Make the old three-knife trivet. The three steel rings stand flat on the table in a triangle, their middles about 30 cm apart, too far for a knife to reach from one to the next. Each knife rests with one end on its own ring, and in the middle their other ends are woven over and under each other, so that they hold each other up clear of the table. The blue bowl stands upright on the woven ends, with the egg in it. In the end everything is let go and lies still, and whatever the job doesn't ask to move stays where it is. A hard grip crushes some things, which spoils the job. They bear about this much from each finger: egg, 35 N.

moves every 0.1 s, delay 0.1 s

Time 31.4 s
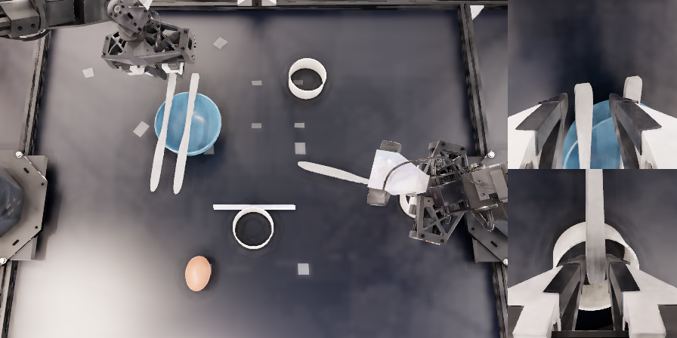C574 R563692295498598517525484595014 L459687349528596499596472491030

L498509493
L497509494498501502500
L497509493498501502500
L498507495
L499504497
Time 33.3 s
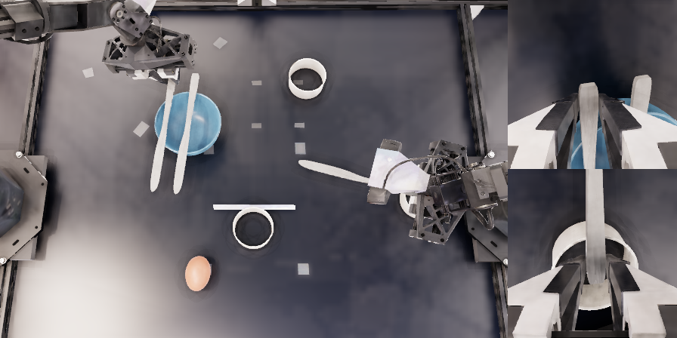C574 R563692295498599517526484595014 L458690347526596497596473491014

L525466510502497496490
L545468509501494497490
L559474508499492498490
L568485504498491499490
L569491503498491499490
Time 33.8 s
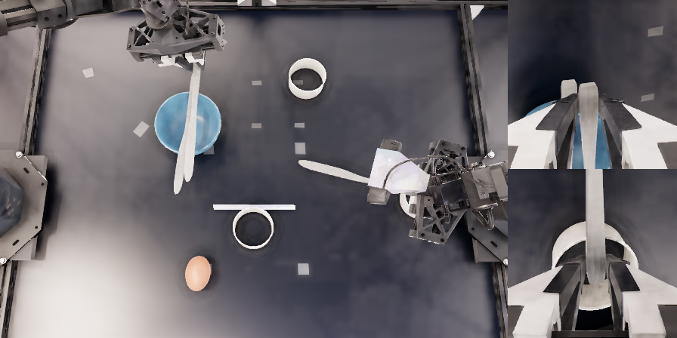C574 R563692295498599517526484595014 L476681350528596498596472501014

L569493504498490498490
L570493504499490497490
L568494504499489497490
L567494503499490497490
L559499501498491498490
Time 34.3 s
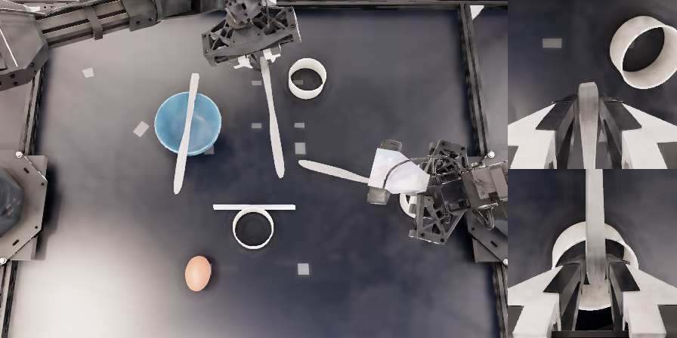C574 R563692295498599517526484595014 L505683350529596499594472517014

L549504500498491499490
L535507499498493500490
L523508499499495501490
L513507499499497500490
L508505500500498499490
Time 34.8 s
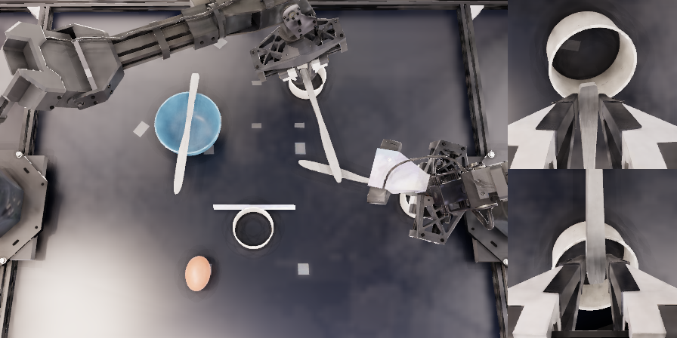C574 R563692295498599517526484595014 L519692348525597497594477526014

L506500502501498498490
L507495504502498497490
L506491503502498497490
L505489503501499497490
L504489502501499497490
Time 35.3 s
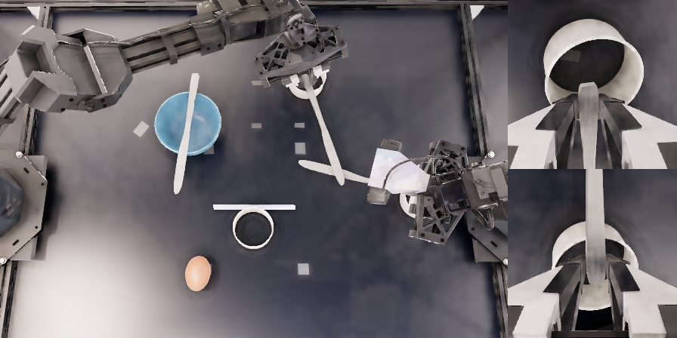C574 R563692295498599517526484595014 L519695349525597497593477528014

L503489502
L503488502
L502488502
L502488502
L502489501
L502489502
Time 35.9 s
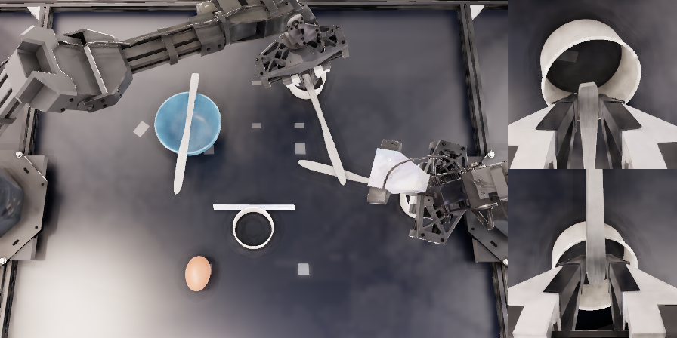C574 R563692295498599517526484595014 L520695349526596497593476528014

L502492501
L501495501
L501496501
L501497502
hold
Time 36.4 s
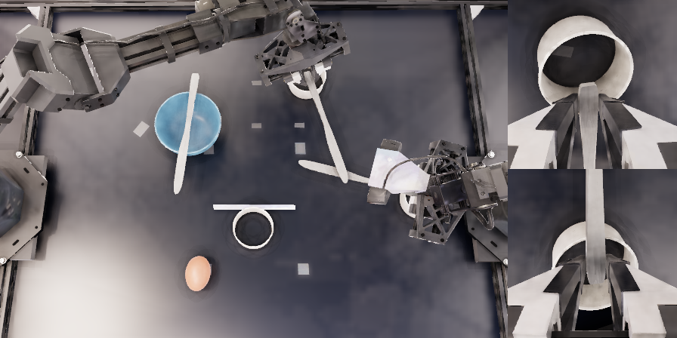C574 R563692295498599517526484595014 L520693349527596498593474528014

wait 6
L500504499
L500507498501501501490
L500509498
L499511497
L500511497
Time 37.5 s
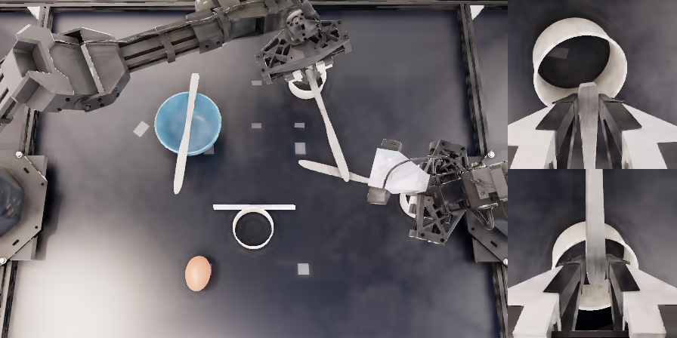C574 R563692295498599517526484595014 L521692350528596499592473528014

L499511498
L498511497
L498510497
L498510499
L498510499
L499508498
L499505499
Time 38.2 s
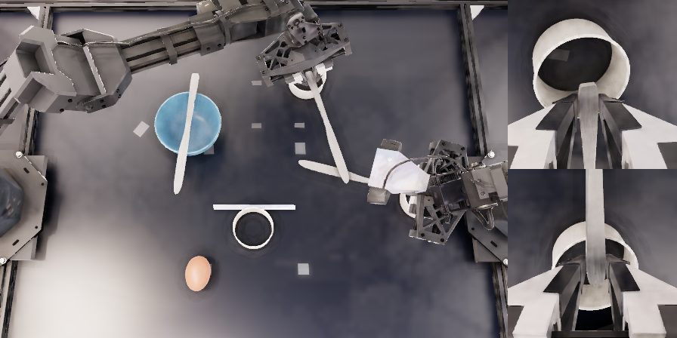C574 R563692295498599517526484595014 L521694349527596499593474527014

L500502499
hold
hold
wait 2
L499500501500500499514
L500499500500500499514
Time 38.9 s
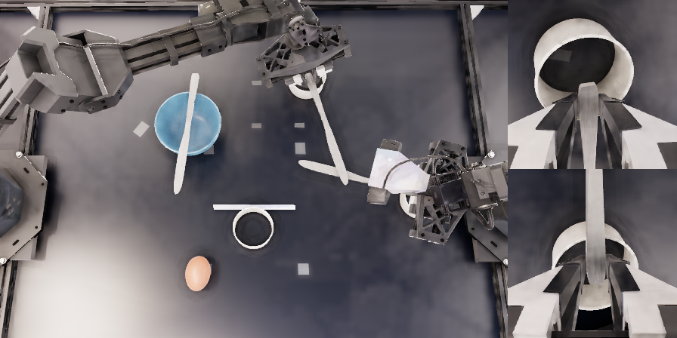C574 R563692295498599517526484595014 L521695349527596499593474527015

L500499500500500499511
L500498500
L500497500
L500497499
L500495501
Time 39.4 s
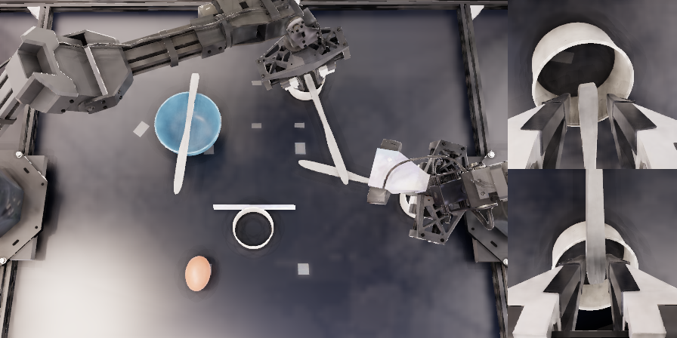C574 R563692295498599517526484595014 L521696349527596498593474528026

L503488501501500498500
L505482503502500497500
L502471502
L499461502
L475452497501504503500
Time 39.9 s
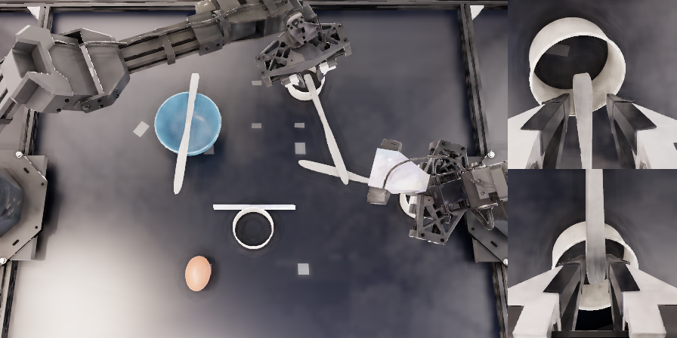C574 R563692295498599517526484595014 L521690348528596499593473527026

L451451493500508508500
L429468492500512512500
L417488496500512514500
L416502500501512513500
L419505501502513512500
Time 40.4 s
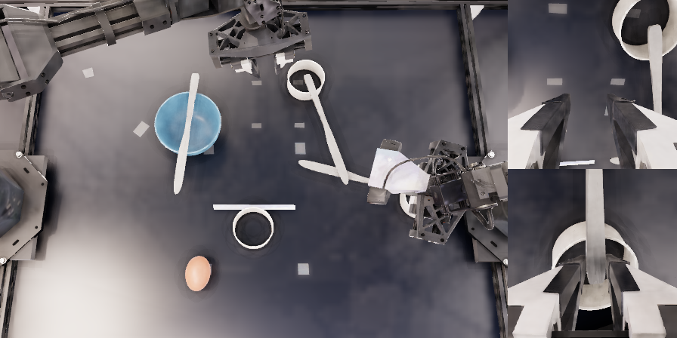C574 R563692295498599517526484595014 L497676344515599495598485510026

L429506503503512510500
L436506504504511509500
L455507507505508507500
L470506510504506505500
L485507508502503503500
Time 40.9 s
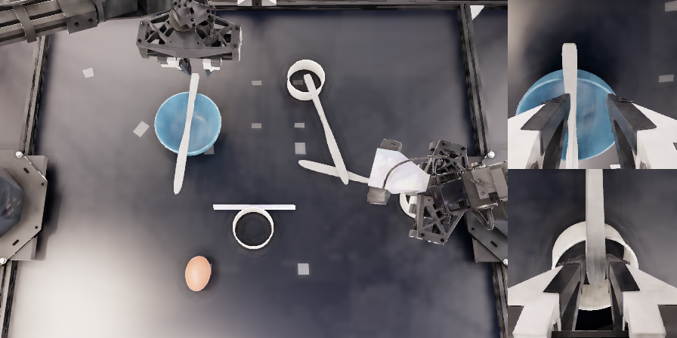C574 R563692295498599517526484595014 L470675344503600500599497490026

L492507506
L496507504
L496507504
L497506503
L498506503
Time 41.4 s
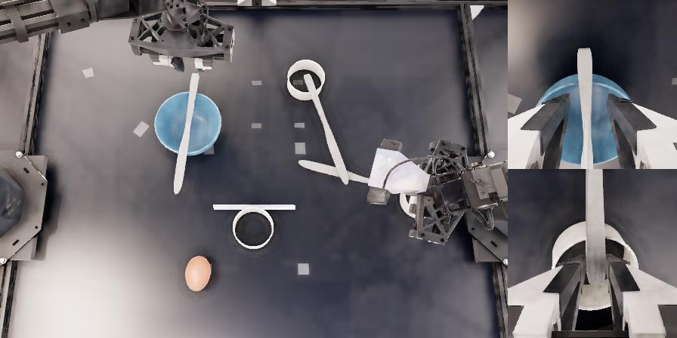C574 R563692295498599517526484595014 L468676346502600501599498489026

L498505502
L499505501
L499505500
L500502500
hold
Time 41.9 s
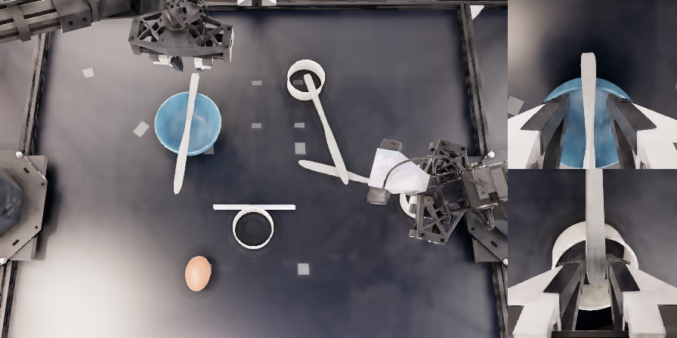C574 R563692295498599517526484595014 L467677346501600500599499490026

hold
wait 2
L495515496499500502500
L490529494498500504500
L493532496499500502500
L500527499
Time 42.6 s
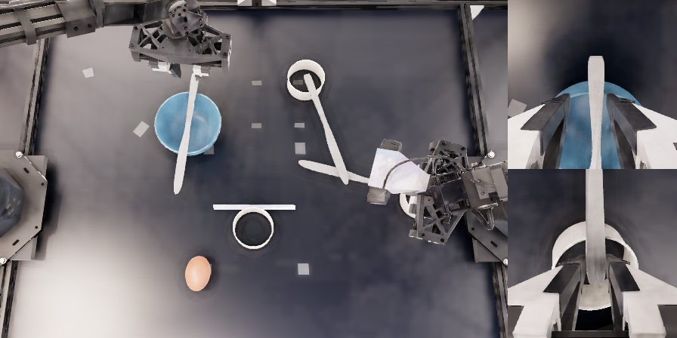C574 R563692295498599517526484595014 L465684345498600499599502489026

L506518503502500498500
L508513505502500498500
L505507503
L503503500
L502500499
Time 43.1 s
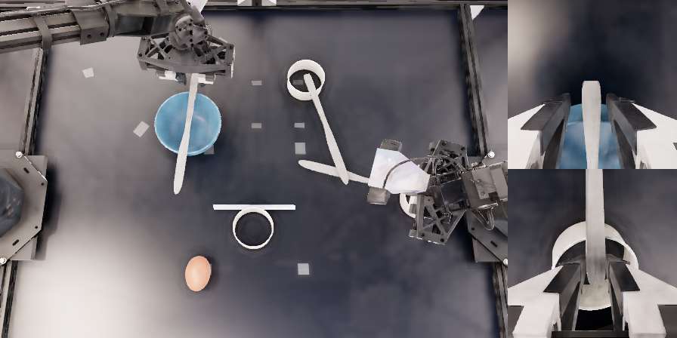C574 R563692295498599517526484595014 L467690346500600501599500489026

hold
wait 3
L501499499500500499474
L501499500500500499474
L500500499500500500487
L500499499500500500488
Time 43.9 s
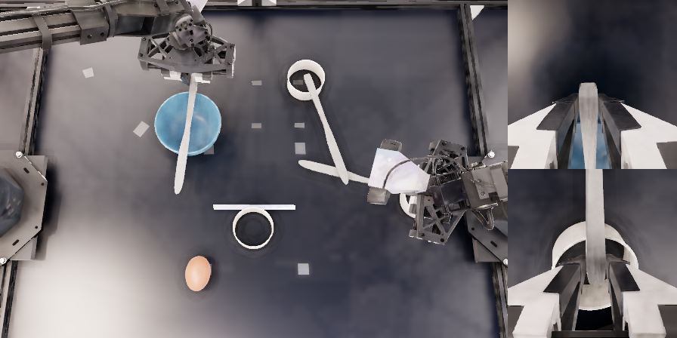C574 R563692295498599517526484595014 L467690346501600501599499490013

L499500499500500500488
L502493502501500499490
L504487502501500498490
L504477498501504498490
L506466496502509497490
L508468487501521498490
L509476478501531500490
L511484474501536500490
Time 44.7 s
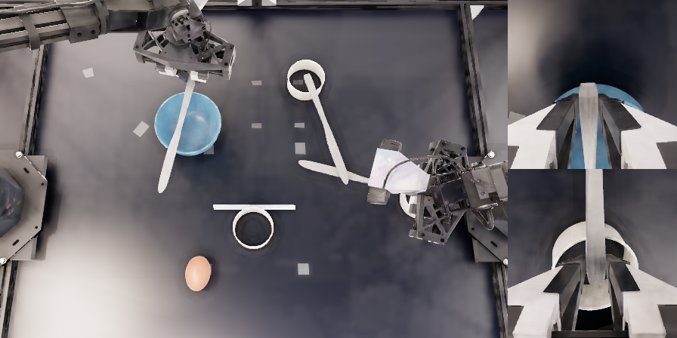C574 R563692295498599517526484595014 L468682342500600500595500469013

L511489473501538499490
L511492475501538499490
L510495475501537499490
L510495474501537499490
L510495474501538498490
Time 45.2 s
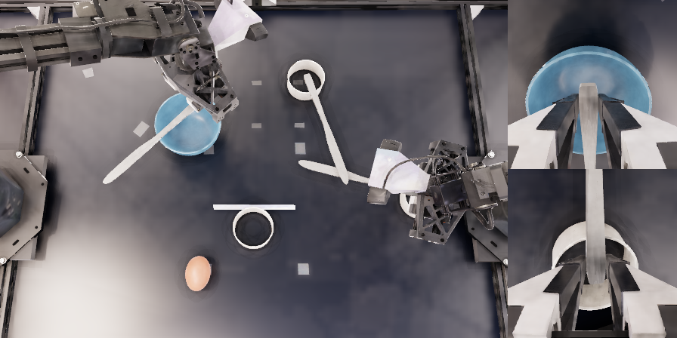C574 R563692295498599517526484595014 L473681330500600500561500421013

L511495474501538498490
L511495474501537498490
L512495473501537498490
L511495473501538499490
L511495473501538499490
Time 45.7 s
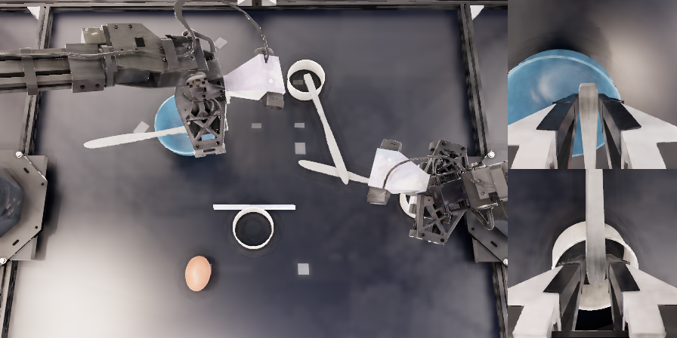C574 R563692295498599517526484595014 L476681320500600500511500401013

L511496473500538499490
L512495473500537498490
L514495474500537498490
L515496474500537498490
L515497473500537498490
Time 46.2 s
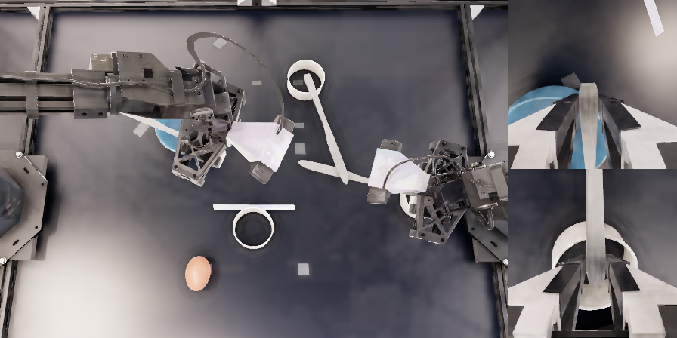C574 R563692295498599517526484595014 L480680307500600499447499415013

L515497473500537499490
L514498472500537499490
L515497472500537499490
L514497472500537499490
L514498471500538499490
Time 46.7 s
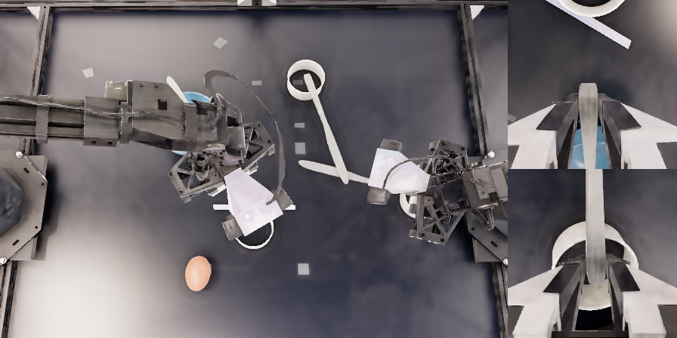C574 R563692295498599517526484595014 L485680296500600499409499459013

L513498472499537499490
L513499472499537500490
L512500472499537500490
L509505473500535501490
L508509474499533501490
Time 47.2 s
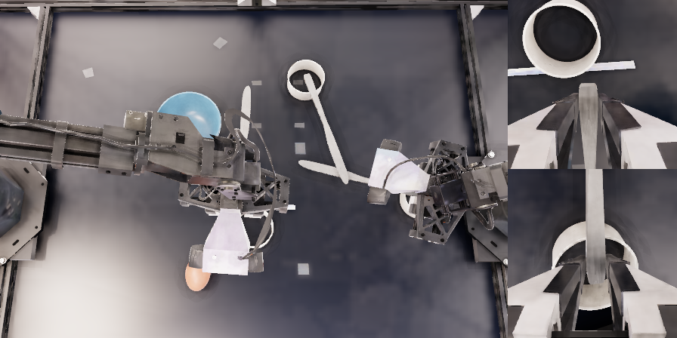C574 R563692295498599517526484595014 L489681285498600499402498517013

L506514480499526501490
L504518485499519501490
L504519491499511500490
L504518495499505499490
L503515497499502498490
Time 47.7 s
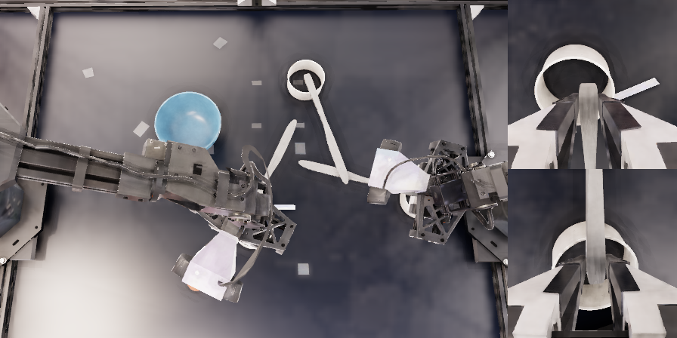C574 R563692295498599517526484595014 L490689279496600499410497543013

L503512497
L503507497
L501504498
L500502498
hold
